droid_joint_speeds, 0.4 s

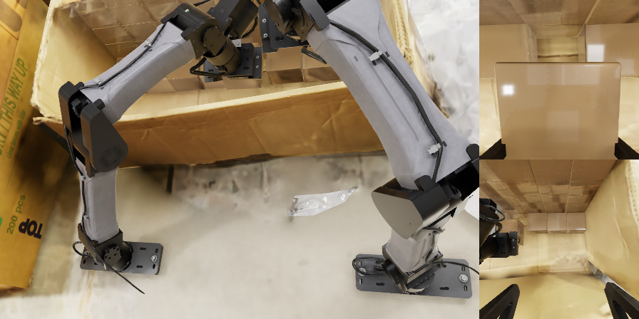R joints 36 96 125 -89 21 30, 317 -148 361, 58 0 -82, 1 -100 1, 92. L joints -38 126 118 -67 -11 -37, 407 36 135, 32 1 -95, 0 -100 -1, 79. Camera -115 -204 853, 38 27 -88, 10 -96 -25

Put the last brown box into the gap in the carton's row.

[0.00, 0.00, 0.00, 0.00, 0.00, 0.00, 0.00, 0.07, 0.10, -0.20, 0.31, 0.02, 0.07, 0.30]
